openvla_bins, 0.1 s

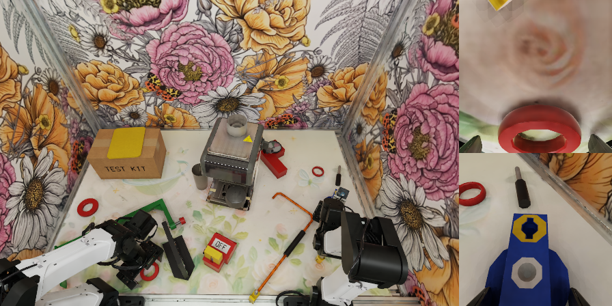R 374 199 925, 46 -23 86, 84 40 -35, 62. L -255 374 812, 17 71 68, 56 -64 53, 88. Camera 883, -1 -64 -77

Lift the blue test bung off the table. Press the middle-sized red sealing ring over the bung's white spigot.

128 128 128 128 128 128 165 128 128 128 128 128 128 233
